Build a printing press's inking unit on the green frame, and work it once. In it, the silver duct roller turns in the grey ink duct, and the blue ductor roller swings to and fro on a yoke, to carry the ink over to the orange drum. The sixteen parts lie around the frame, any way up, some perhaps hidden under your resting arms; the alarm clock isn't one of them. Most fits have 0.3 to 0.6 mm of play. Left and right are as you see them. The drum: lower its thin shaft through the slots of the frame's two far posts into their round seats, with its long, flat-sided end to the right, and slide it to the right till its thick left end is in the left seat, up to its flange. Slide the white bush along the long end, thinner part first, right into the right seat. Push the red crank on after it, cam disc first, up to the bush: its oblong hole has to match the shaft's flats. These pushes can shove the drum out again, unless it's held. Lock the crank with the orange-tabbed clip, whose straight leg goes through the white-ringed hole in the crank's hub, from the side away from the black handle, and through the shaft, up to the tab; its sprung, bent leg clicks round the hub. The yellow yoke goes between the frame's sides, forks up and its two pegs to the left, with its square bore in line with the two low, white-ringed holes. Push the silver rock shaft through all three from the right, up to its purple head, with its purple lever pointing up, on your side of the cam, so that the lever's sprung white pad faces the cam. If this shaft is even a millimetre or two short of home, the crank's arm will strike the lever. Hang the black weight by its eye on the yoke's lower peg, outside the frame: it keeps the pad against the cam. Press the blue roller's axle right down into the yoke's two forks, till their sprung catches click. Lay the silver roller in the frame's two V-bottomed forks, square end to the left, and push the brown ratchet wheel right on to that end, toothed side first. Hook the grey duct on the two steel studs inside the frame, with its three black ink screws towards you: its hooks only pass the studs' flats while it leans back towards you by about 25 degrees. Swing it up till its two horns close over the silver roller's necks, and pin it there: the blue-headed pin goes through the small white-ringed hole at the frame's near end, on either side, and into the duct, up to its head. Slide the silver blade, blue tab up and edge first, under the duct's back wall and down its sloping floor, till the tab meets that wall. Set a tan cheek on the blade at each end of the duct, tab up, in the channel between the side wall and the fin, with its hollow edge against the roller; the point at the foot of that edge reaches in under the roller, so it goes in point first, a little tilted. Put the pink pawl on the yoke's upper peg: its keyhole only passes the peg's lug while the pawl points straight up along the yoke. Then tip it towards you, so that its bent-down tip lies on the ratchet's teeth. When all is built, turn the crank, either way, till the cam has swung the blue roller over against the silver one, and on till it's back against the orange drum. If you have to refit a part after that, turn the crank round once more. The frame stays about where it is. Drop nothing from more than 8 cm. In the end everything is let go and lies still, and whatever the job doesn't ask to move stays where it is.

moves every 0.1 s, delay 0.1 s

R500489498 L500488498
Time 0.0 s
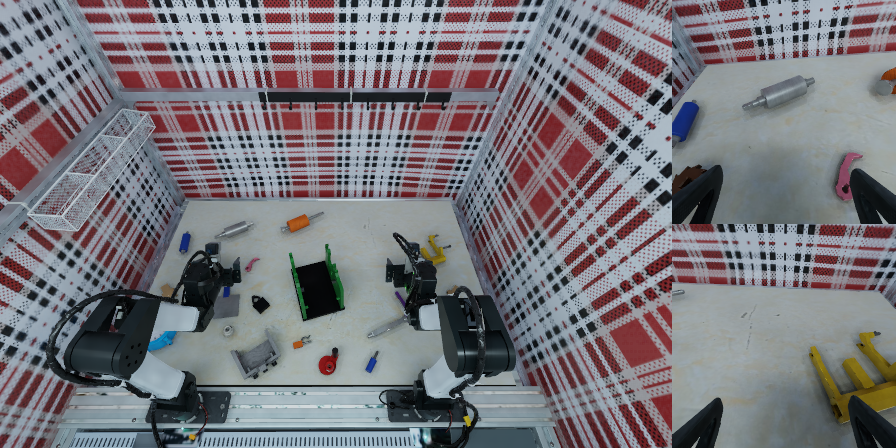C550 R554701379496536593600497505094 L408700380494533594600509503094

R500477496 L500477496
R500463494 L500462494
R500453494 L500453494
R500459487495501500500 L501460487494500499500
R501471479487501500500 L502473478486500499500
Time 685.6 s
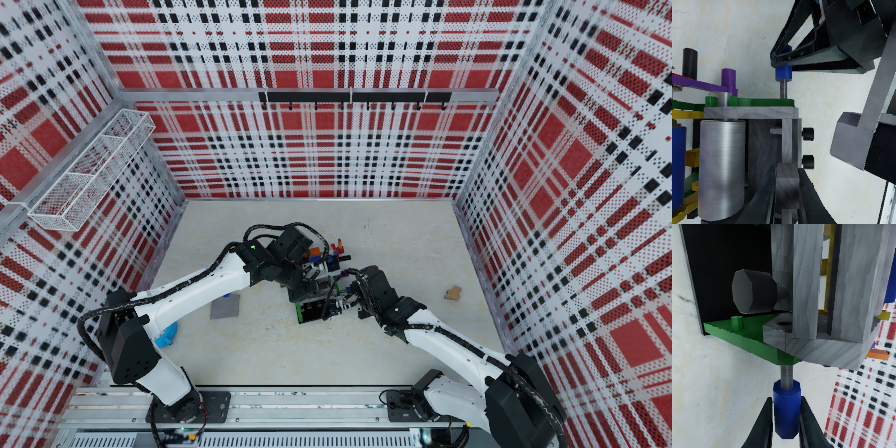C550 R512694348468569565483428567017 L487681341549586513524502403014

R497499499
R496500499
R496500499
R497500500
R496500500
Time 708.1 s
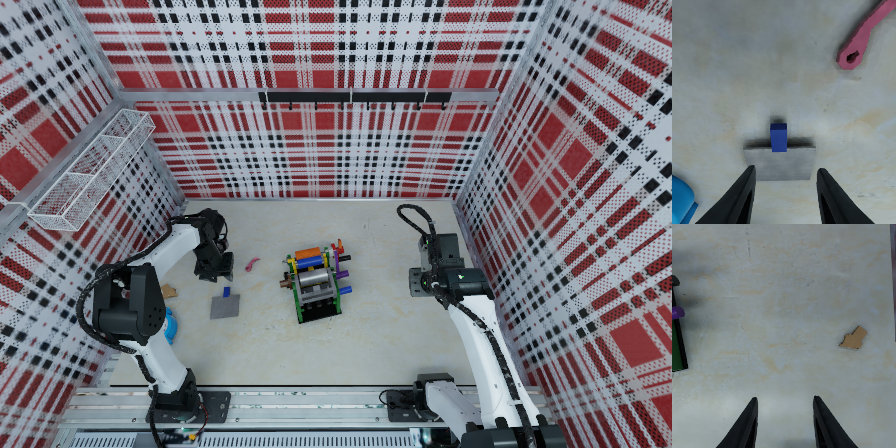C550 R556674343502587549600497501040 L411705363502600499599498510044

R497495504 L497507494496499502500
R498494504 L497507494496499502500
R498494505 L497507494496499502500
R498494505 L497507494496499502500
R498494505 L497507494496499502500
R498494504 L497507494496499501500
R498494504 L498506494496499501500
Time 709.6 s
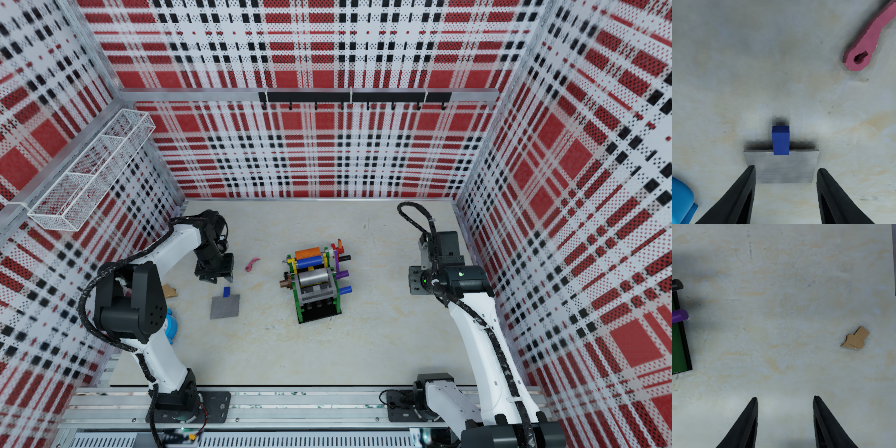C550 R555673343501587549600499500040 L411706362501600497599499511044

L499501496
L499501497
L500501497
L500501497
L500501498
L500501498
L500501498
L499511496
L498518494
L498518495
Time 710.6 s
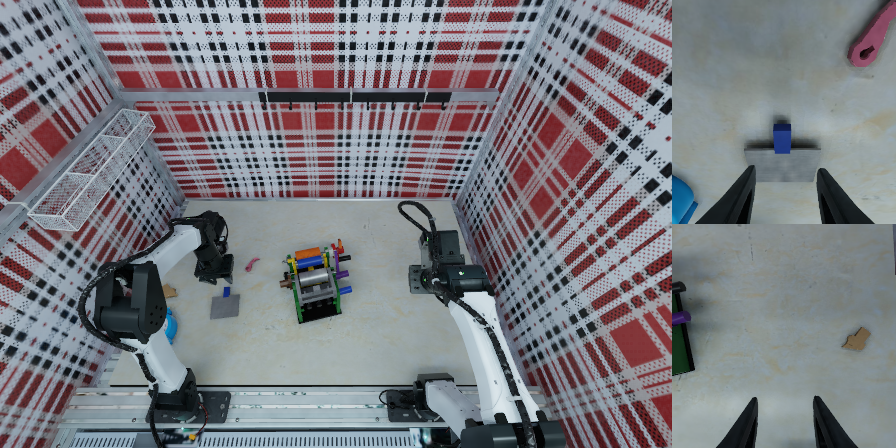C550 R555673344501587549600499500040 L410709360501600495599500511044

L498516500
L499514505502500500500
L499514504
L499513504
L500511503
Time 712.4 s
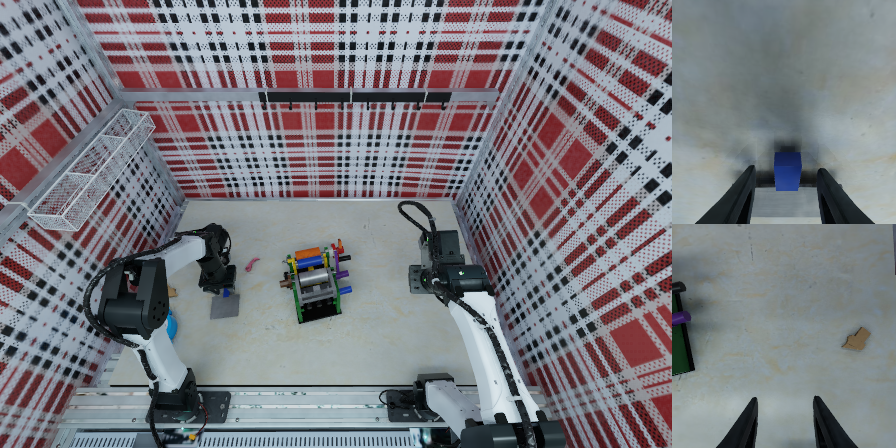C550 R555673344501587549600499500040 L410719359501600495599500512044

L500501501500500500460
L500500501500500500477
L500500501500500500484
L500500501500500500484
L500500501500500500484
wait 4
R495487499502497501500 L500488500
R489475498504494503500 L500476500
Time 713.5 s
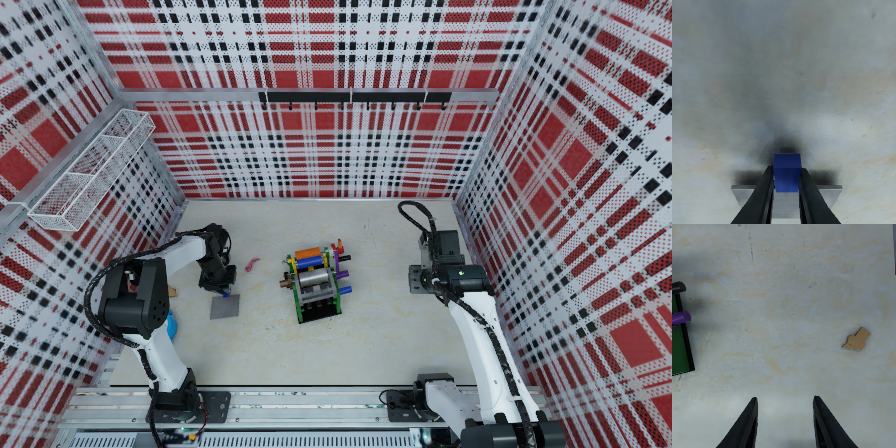C550 R555672344500587550600500500040 L410719359501600494599500512017

R480457496507490505500 L510461499505500497490
R473448492508486506500 L520450498510500494490
R466446488509483507500 L533443495517500490490
R463448486509481508500 L543439494521500486490
R461460485508479508500 L549443492522500483490
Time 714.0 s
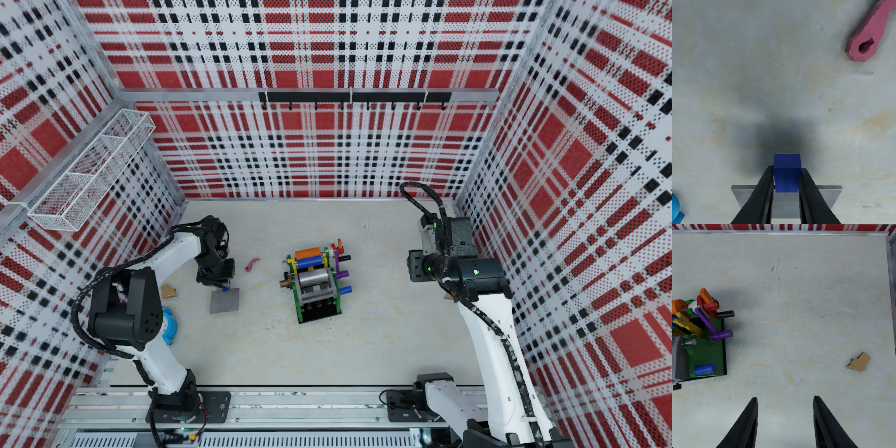C550 R546649345486577563599507513040 L415704359505600507599494511017

R460468485509478508500 L550449492521500482490
R461478486509479508500 L547455495520500483490
R463481488510480508500 L545457498520499483490
R469482492510484507500 L537462500518499485490
R469484495511484507500 L536461501518499485490
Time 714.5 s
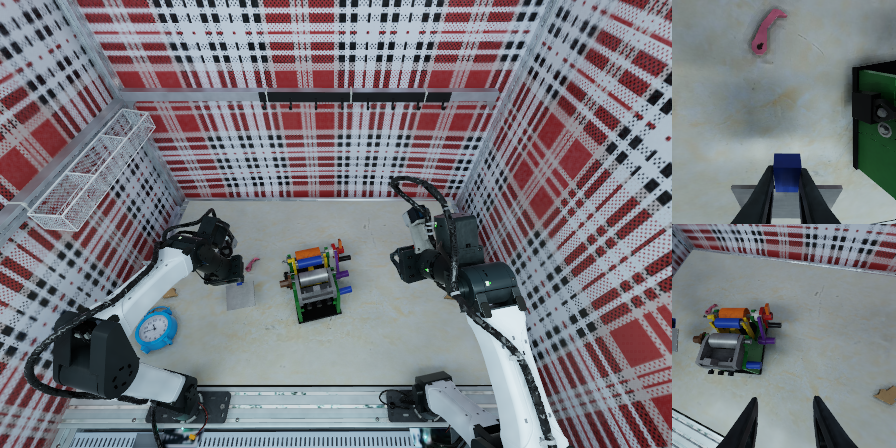C550 R534639341465567566592514536040 L431689355521594528597476507017

R468487496511483507500 L537459501519499485490
R470490497511484507500 L535460501519500485490
R469491497511484507486 L536457501520500485490
R468491497513484507486 L535455502521500484490
R469491497512485507492 L533457502520500485490
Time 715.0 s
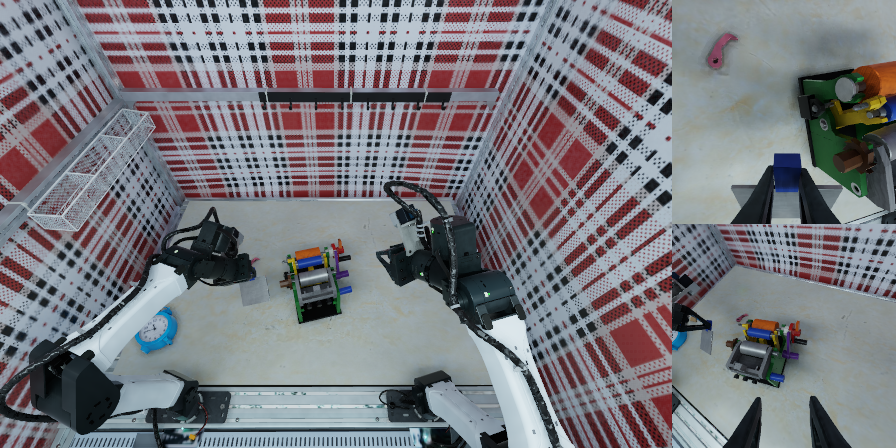C550 R524635340448556565584516552027 L443679354533584543593463502018

R469492497513485507500 L533455502521499485490
R469492497514484508500 L533452504522498485490
R471495497513485507500 L531454504521498486490
R470500496513485507500 L531450505522498485490
R468504496515484508500 L531448505523497484490
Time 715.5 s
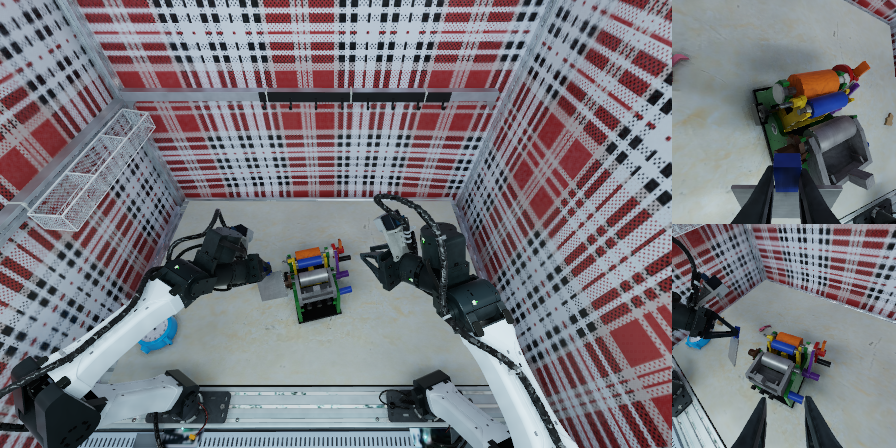C550 R514635339434543562573516567026 L455669352543571555588452493018

R470506495514485508500 L529449504522498484490
R470512496515485508500 L529446503523498483490
R469515496516484509500 L529443503524497483490
R471516495516485509500 L527445502523498483490
R476511496514487508500 L526444502522497483490
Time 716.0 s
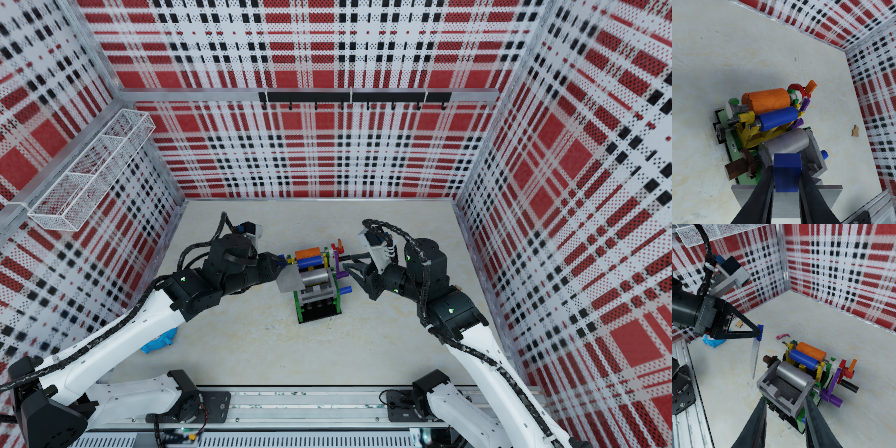C550 R504646338422532553560514579026 L467659351551555566582445483018

R480501496514490507500 L521446503521497483490
R484498496513491506500 L519447502520497484490
R486501495511492505500 L517451502518498485490
R489503496508494504500 L512458502515498487490
R491503496506495502500 L511463502513498488490
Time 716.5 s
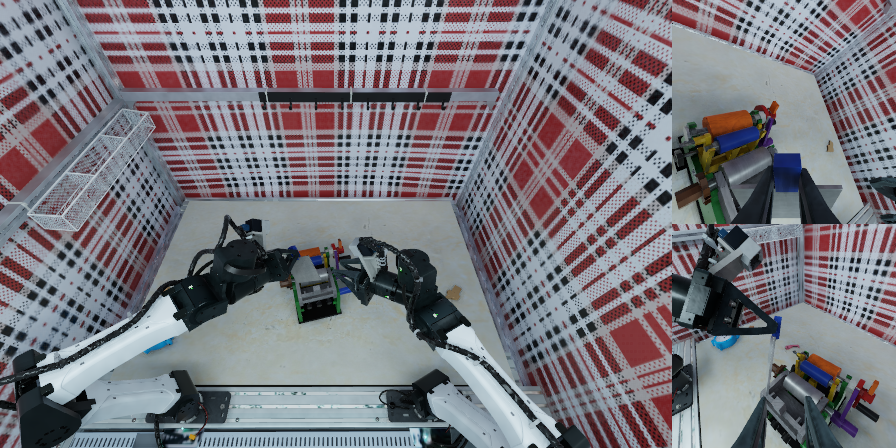C550 R499648338416522549552509585026 L474649351554539574576440475018

R493501496504496501500 L510466501512499489490
R495501496503497501500 L510468499511500489490
R496503496502497500500 L508468499510500490490
R496504496 L508469498510500490490
R496505496 L508470498510500490490
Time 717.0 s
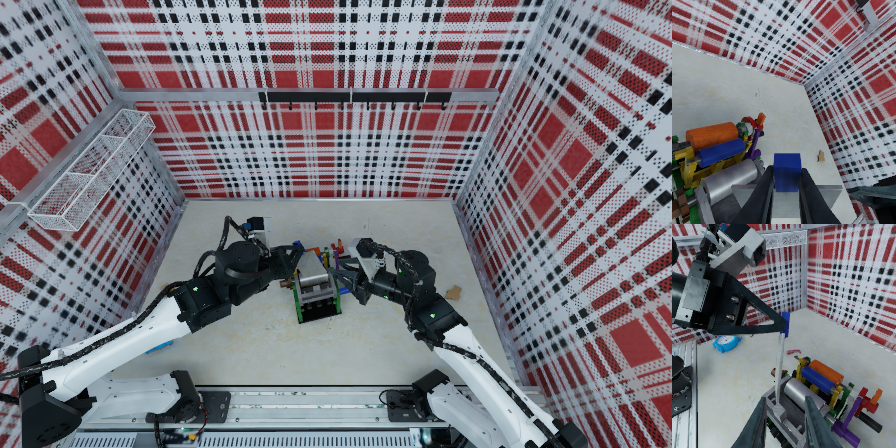C550 R498648338415519549551508586026 L477645352555532577574439473018

R497505496 L508470498510500490490
R497505496 L506472498509500491490
R497505496 L503475498508500492490
R497504496 L502477498507500493490
R497505496 L502477498507501493490
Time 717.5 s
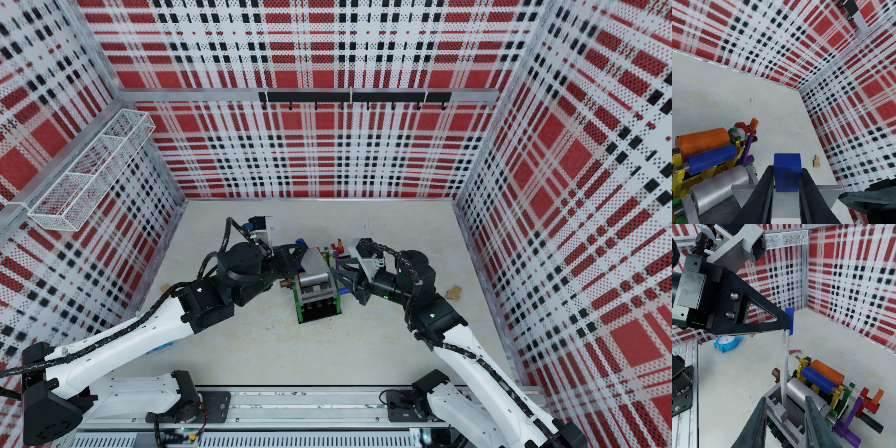C550 R498648338415519548550508586026 L479643352555528578573438471018

R497504496 L502478497507501493490
R497504496 L502478497506501493490
R497504497 L502478497506501493490
R498504497 L502479497506501494490
R498504497 L502479497506501494490
R498504497 L502479497506501494490
R498504497 L502478497506501494490
R498504497 L502478496506501493490
R498503497 L501479497506501494490
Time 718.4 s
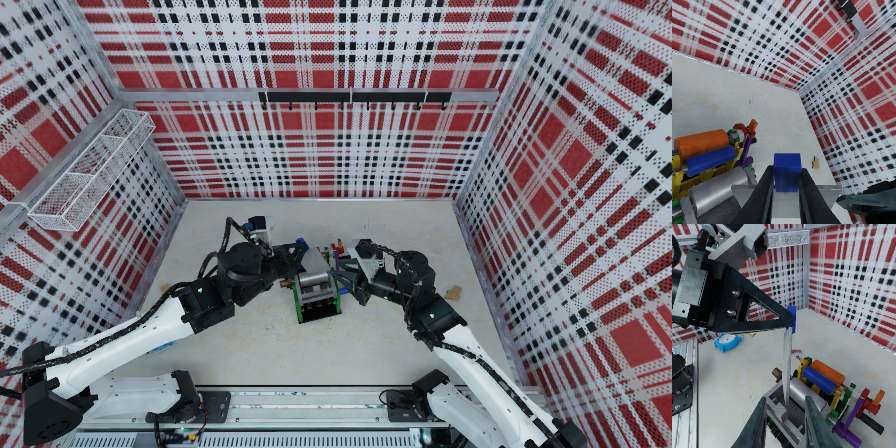C550 R498648338414519548550507586026 L479643352556528578572437471018

R498501498 L500480498506501494490
L500481498505501494490
L500482497505501495490
L500482497505501495490
L500482497505501495490
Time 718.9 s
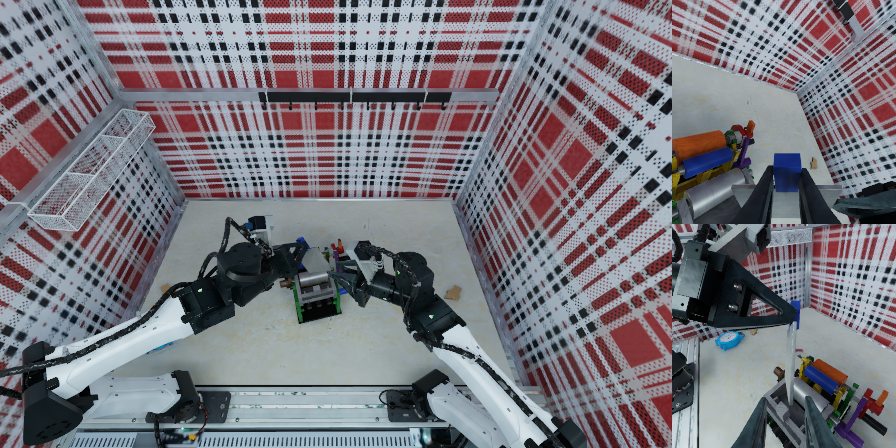C550 R497649337414519547549507587026 L479642352556527579572437470018

L500482497505501495490
L500482497505501495490
L500482497505501495490
L499484497505501495490
L499486498504501496490
L498491498502500497490
L500496499
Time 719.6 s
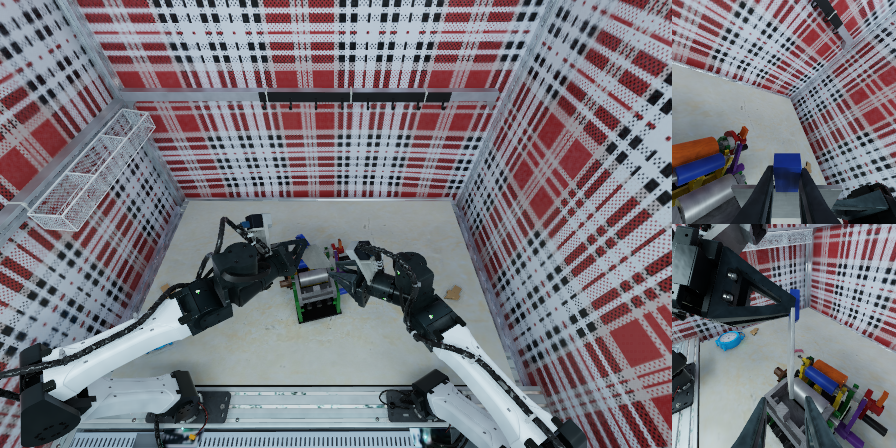C550 R497649337414519547549507587026 L479638351557521579569435468018

L500498499
L499498499
R493503505 L499498499
R485505510499499501500 L499498499
R487506511 L499498499
R487505514498501501500 L499498499
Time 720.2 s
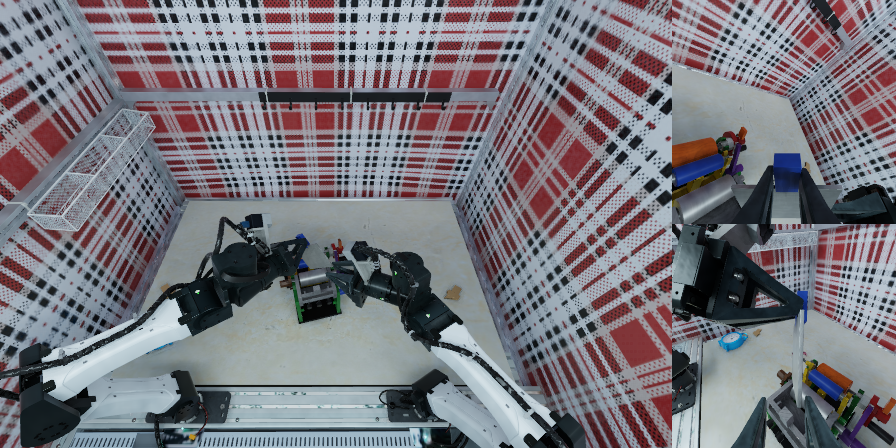C550 R494650338412519544546506589026 L479638351557521579569435468018

R488504515497502501500 L499498499
R487499513499502502500 L499498499
R492497511499502502500 L499498500
R494494511500503503500
R494492510500503503500
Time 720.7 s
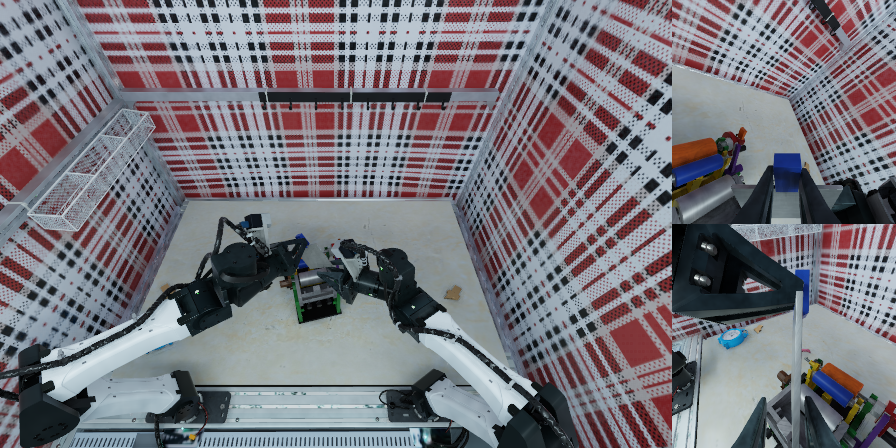C550 R490653341412521543545508589026 L479638351557521579569435467018

R492493510500503502500
R494495509499503502500
R494493510500503502500
R494491511500503502500
R492492511500503502500
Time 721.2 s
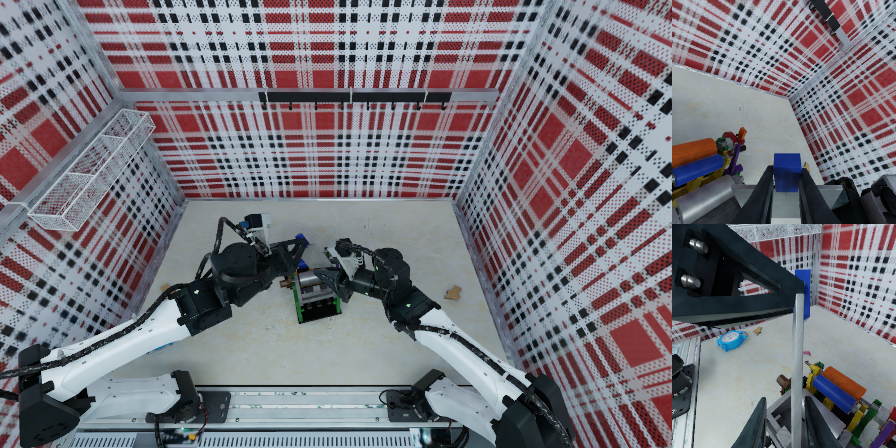C550 R487654342412521543545509589026 L479638351557521579569435467018

R495491510500503502500
R497490508500503502500
R499489507501503502500
R499489507501502502500
R499489507500502502500
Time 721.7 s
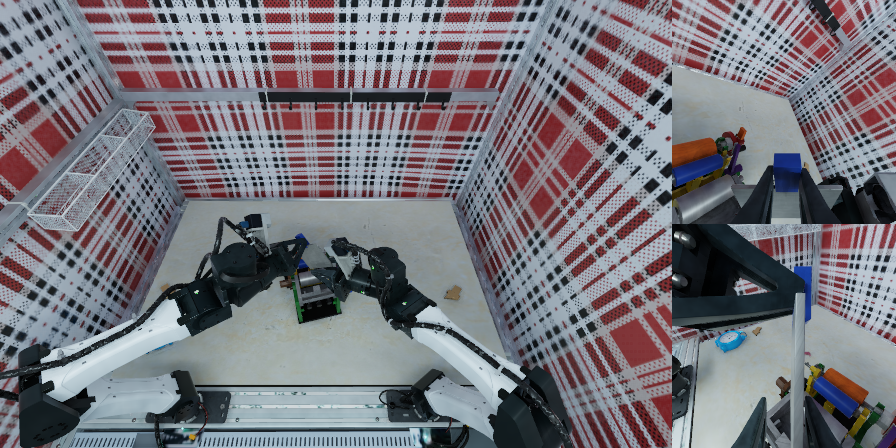C550 R486655343412521543546509589026 L479638351557521579569435468018

R499490507
R500490507
R500491506
R500491506
R500492507
R500491506
R500491506
R500491507
R500491506
R500492506
R500492506
R500492506
R500492506
R500492506
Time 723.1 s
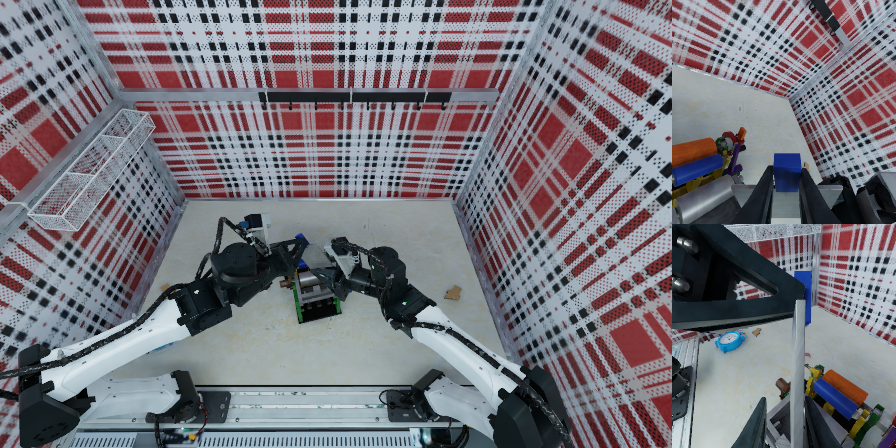C550 R486654343412520543546509589026 L479638351557521579569435468018

R500493506
R500496505
R501499503
R501500503
R501499503
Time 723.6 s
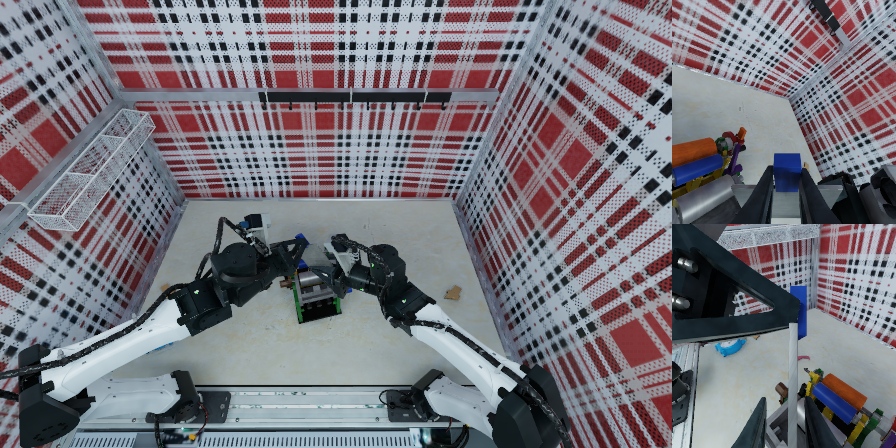C550 R485652344412519544546509588026 L479638351557521579568435468018

R501499502
R501498502
R501497503500501499500
R501497503
R501499502
R501504502
R502506502
R502505502
